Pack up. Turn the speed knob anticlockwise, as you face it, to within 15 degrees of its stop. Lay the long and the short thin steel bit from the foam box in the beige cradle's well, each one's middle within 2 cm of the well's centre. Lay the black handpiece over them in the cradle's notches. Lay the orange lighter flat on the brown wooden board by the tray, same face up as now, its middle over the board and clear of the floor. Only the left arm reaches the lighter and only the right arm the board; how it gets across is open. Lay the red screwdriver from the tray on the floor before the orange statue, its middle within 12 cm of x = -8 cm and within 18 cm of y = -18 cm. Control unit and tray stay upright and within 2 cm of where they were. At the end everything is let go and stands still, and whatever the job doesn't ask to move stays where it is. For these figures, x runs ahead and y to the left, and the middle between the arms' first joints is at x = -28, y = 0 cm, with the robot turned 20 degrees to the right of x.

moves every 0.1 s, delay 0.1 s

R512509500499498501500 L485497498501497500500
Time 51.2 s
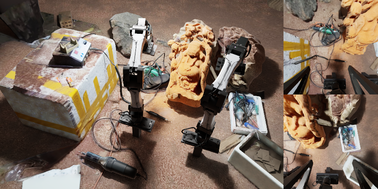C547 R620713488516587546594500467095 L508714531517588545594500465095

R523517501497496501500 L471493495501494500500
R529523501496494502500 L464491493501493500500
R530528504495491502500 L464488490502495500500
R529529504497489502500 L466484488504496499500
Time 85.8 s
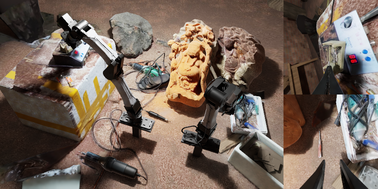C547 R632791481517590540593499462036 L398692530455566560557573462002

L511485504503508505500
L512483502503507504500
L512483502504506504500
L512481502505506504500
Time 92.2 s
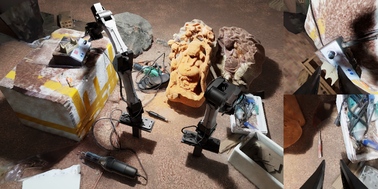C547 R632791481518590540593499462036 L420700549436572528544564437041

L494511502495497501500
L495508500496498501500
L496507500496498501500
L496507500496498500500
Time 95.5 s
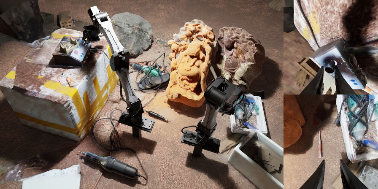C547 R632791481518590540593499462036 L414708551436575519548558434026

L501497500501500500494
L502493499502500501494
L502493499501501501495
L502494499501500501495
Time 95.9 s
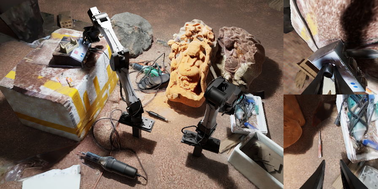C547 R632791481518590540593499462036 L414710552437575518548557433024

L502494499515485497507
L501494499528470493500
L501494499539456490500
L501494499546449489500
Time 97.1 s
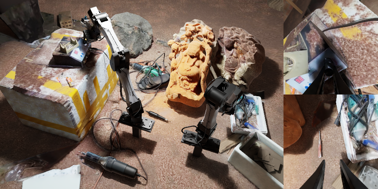C547 R632791481518590540593499462036 L415709551438576519561531573021

L496495499549441488500
L495496499549440488500
L496497500536456492500
L495498501524471496500
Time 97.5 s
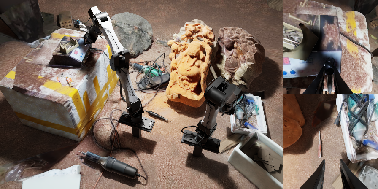C547 R632791481518590540593499462036 L416709551438576519515488598022

L495498502513484500500
L495498502507490501500
L494497501506493501500
L495497501505494502500
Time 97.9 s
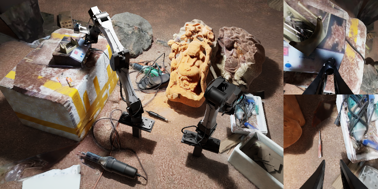C547 R632791481518590540593499462036 L416709551438576518499476597022

L495497501504495502500
L495498502503496502500
L495498501502497502500
L495497501502498502500
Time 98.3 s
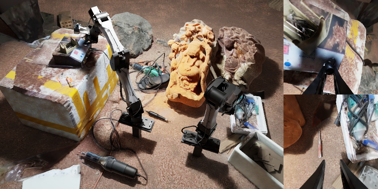C547 R632791481518590540593499462036 L416709551438576518496474596022

L495498501
L495498501
L495498501
L495498501500500502524
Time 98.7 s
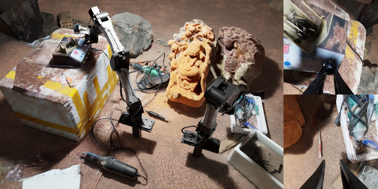C547 R632791481518590540593499462036 L416709551437576518495473596022

L496498501500500502524
L499501500498501500515
L507507498494504497500
L509511497493504496500
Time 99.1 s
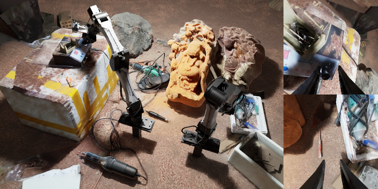C547 R632791481518590540593499462036 L412705552432571520492466594045

L509520497491504494500
L512516496492504495500
L514499495496505497500
L517486495501505499500
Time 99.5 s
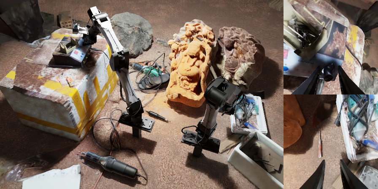C547 R632791481518590540593499462036 L413708551434573517493471596045

L519481495503505500500
L521478489501509500500
L522472480499514500500
L516471472497519499500
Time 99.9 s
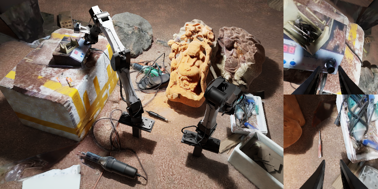C547 R632791481518590540593499462036 L416706549435574519497473596045

L510476467494522498500
L502486460491523497500
L499495459489525496500
L503498472491521496500
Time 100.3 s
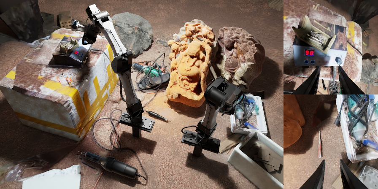C547 R632791481518590540593499462036 L417699538440576524512478597045

L503496474493521497500
L502497472493521498500
L502496469494521498500
L499495462494520499500
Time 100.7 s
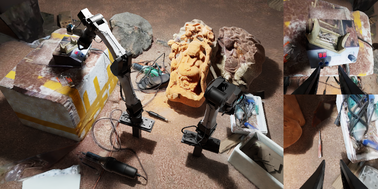C547 R632791481518590540593499462036 L414700527447581525527488596045

L500495463494522499500
L502498471495522499500
L502501471495522499500
L502503470495524499500
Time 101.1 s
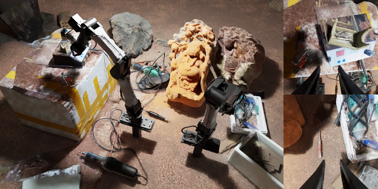C547 R632791481518590540593499462036 L410701513451584525540495592045

L502502471496522500500
L501503469496522501500
L502504471497523501500
L501504472497522501500
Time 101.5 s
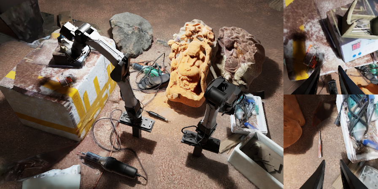C547 R632791481518590540593499462036 L407704501458587526553501585045

L500506471497524501500
L500509473497526501500
L503507484498522501500
L502510488499522501500
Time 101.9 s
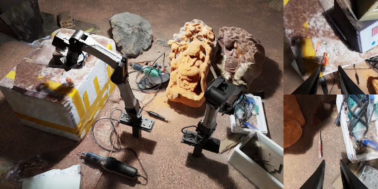C547 R632791481518590540593499462036 L404707489462589526565506576045

L501512491499522501500
L501510494500519501500
L500510497501515500500
L500511504502513499500
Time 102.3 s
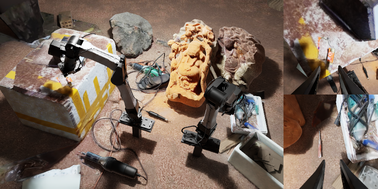C547 R632791481518590540593499462036 L404712482467591527577509563045

L499513506503511498500
L498513506504508498500
L496511506504507498500
L496510506504506499500
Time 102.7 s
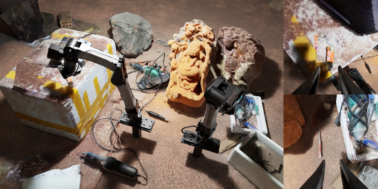C547 R632791481518590540593499462036 L404716481472592528583509556045

L496509506504505499500
L496509506505505498500
L497507506505504499500
L497505506505503499500
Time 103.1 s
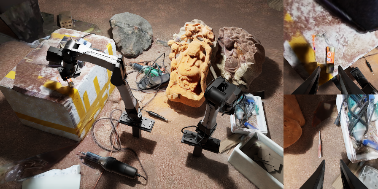C547 R632791481518590540593499462036 L403719481474592528585508553045

L498503507505503499500
L498501507505502500500
L498501507505502500500
L499500507505502500500
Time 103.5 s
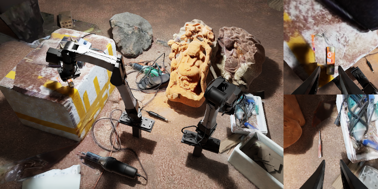C547 R632791481518590540593499462036 L403720481475593528585508552045

L499500507505502499500
L500500506505501499500
L499501504503501499500
L500500503
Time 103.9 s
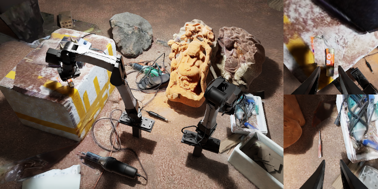C547 R632791481518590540593499462036 L403720482475592531586506551045

hold
hold
hold
hold
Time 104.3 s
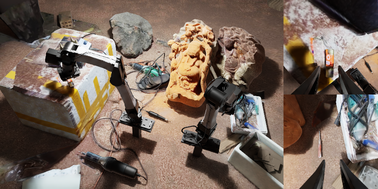C547 R632791481518590540593499462036 L403720483476591533586505551045

L498506501500501498500
L497512502499501496500
L496516502499502495500
L498516503499501495500
L500510501500501497500
L501504501
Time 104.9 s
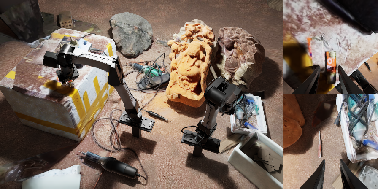C547 R632791481518590540593499462036 L401724483481593532587501550045

L501501501500501499495
L501500501500501500495
L501500501500500500490
L501499500500500500490
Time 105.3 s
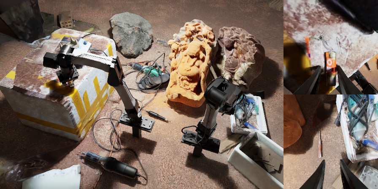C547 R632791481518590540593499462036 L401725483482593532587500550040

L501499500500500500490
L501499500500500500490
L501499500500500500490
L501499500500500500490
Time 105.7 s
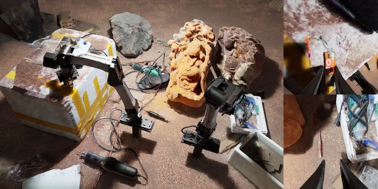C547 R632791481518590540593499462036 L401725483482593533587500550025

L501499500499500500490
L501499500500500500490
L501499500500500500495
L501499500500500500495
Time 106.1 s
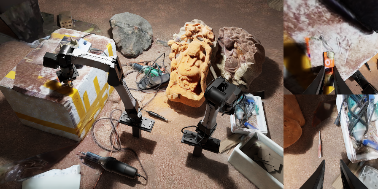C547 R632791481518590540593499462036 L401725483482593533587500550022

L513486500499501503495
L525473499498502506505
L538470502496505508500
L548471505495507508500
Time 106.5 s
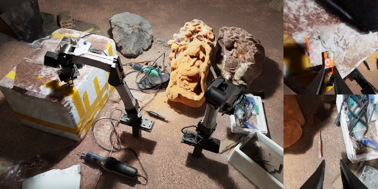C547 R632791481518590540593499462036 L404722483480592533587502549022

L551480506493507506500
L536490503494505503500
L533499502493505501500
L534504503492505500500
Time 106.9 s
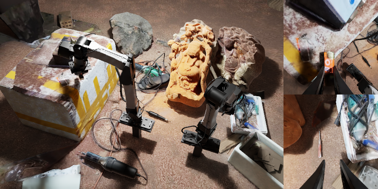C547 R632791481518590540593499462036 L418715487476592532591509541022

L542506506491507501500
L534500503493505502500
L534501501494504503500
L534505502494504502500
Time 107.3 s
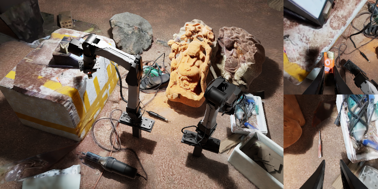C547 R632791481518590540593499462036 L430716490479594529594511531022

L540511505494505500500
L529506503495503501500
L529507501496502501500
L531510502496502501500
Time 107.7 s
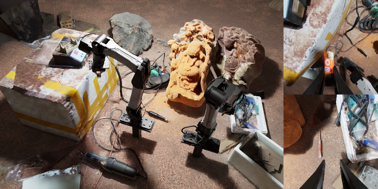C547 R632791481518590540593499462036 L442718493482595527597512522022

L538514503495504500500
L528508501497502502500
L526509501497502502500
L528513501497502501500
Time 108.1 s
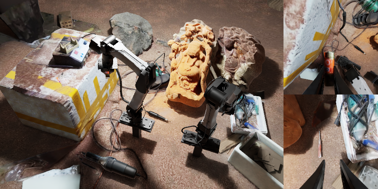C547 R632791481518590540593499462036 L454722495486596525598511513022

L535517503497504500500
L525511501
L524511501499501501500
L525514502499502501500
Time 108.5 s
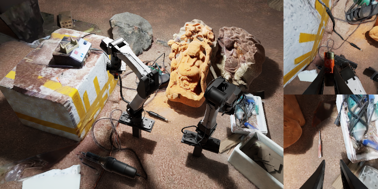C547 R632791481518590540593499462036 L466726496490597524599509504022

L532519503499504500500
L523514501500501501500
L522514501501501501500
L524516502501501501500
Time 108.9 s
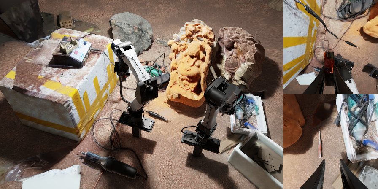C547 R632791481518590540593499462036 L477731497495597523600507493022

L531520503500504500500
L522515503
L520515503502500501500
L522517503502501500500
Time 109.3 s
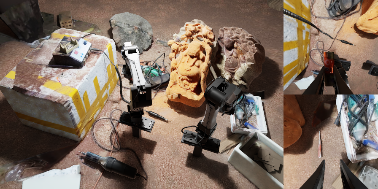C547 R632791481518590540593499462036 L488737497500598522598504483022

L530520502502504500500
L521515503
L520515503503499500500
L522517503503499500500
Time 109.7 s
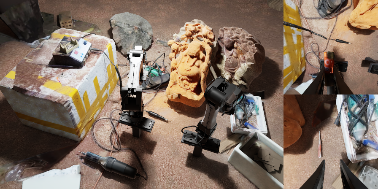C547 R632791481518590540593499462036 L498742496505598520596501471022

L530521501503503499500
L522515503503501500500
L521515504504499499500
L524516505505500499500
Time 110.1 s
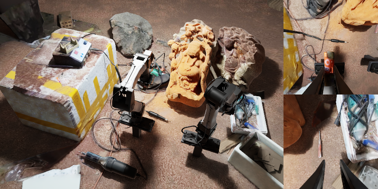C547 R632791481518590540593499462036 L508749494508598518593499463022

L531522502504503500500
L524516504505501500500
L525516505506499499500
L528518505506500499500
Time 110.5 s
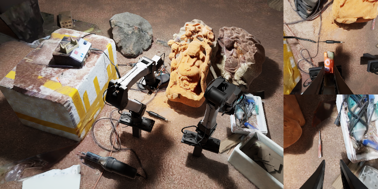C547 R632791481518590540593499462036 L517754491511598517589498454022

L533523502506502500500
L526517505506500500500
L527517506507499499500
L529518505508500498500
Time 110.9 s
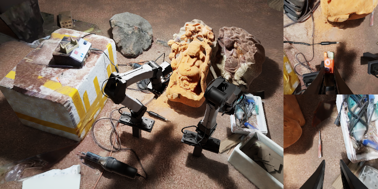C547 R632791481518590540593499462036 L527761489512598516585498447022

L534522501508502498500
L527518503507500498500
L529517504508500497500
L531518503509500496500
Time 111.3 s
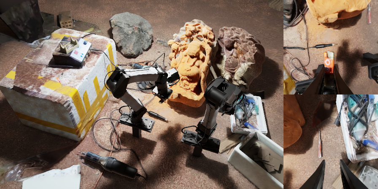C547 R632791481518590540593499462036 L536768486514598517581499441022

L536523499509503497500
L528518502508501497500
L530518504508500495500
L532519503509500495500
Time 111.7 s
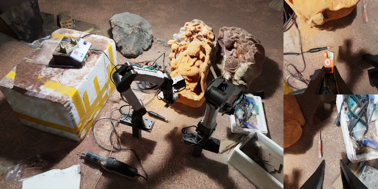C547 R632791481518590540593499462036 L545775483515597519576500435022

L535525498509502495500
L528519500508501496500
L529518502508501494500
L533519503507501493500
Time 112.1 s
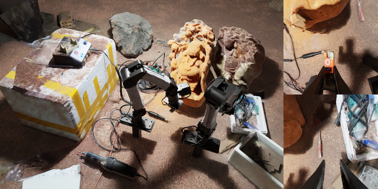C547 R632791481518590540593499462036 L554782479518596521572501431022

L536526500507502494500
L529521501506501495500
L530520502506501494500
L533521503506501492500
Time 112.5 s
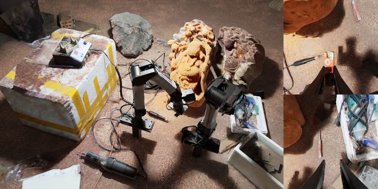C547 R632791481518590540593499462036 L562790477521596521568501427022

L536527502506502493500
L531520503506501493500
L533519505506501491500
L536520507506502490500
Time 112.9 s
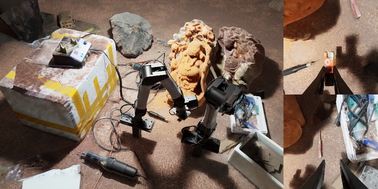C547 R632791481518590540593499462036 L568800475522595520565501424022

L536528507506502491500
L530521506506502493500
L525518506505502492500
L523515507505501492500
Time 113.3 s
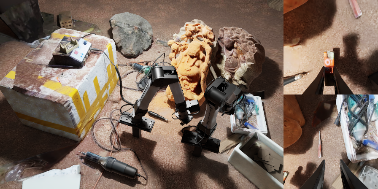C547 R632791481518590540593499462036 L573810474525595520563500423022

L519517507505500493500
L514517507505500495500
L513512507505500495500
L513507507505500495500
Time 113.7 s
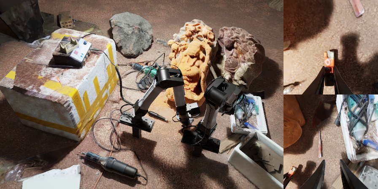C547 R632791481518590540593499462036 L576817474528594520562498422022

L512505507504500497500
L510505507504500498500
L508506506504499499500
L505508506504499500500
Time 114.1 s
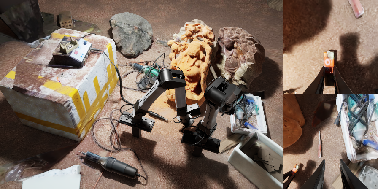C547 R632791481518590540593499462036 L578819475529593521562498421022

L503509506504499501500
L504506506504499501500
L504503506504499500500
L503500506504499499500
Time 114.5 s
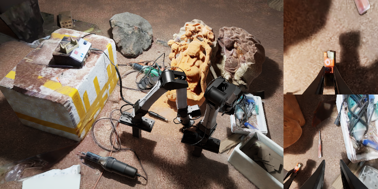C547 R632791481518590540593499462036 L578822475528594520562499421022

L501501506504499500500
L501501506504499500500
L501501506504499500500
L501500505504499500500
L502500504503499499500
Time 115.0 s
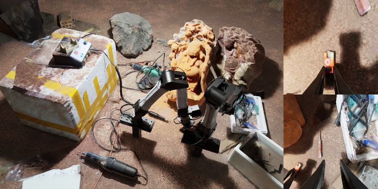C547 R632791481518590540593499462036 L578822475528594522562500422022

L502499503
L502500502
hold
hold
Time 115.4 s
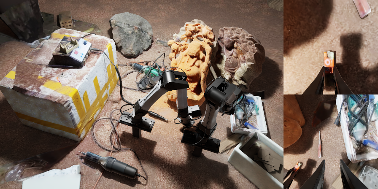C547 R632791481518590540593499462036 L579822476528593524562501422022

hold
hold
L500500500499500500518
L500500500499500500518
